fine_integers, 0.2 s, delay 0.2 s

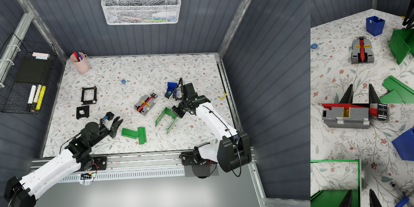R 252 -179 109, 29 38 -88, 79 -62 -1, 25. L 196 119 132, 68 -64 -35, -69 -72 -1, 22. Camera -146 -48 965, 46 -3 -89, -5 -100 0
25237,-17878,10888,-25588,-12445,-6513,2511,19568,11934,13226,21209,-8519,14748,2180

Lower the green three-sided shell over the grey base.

25286,-17251,8983,-25513,-12543,-6517,2488,19562,11936,13204,21225,-8505,14758,2180
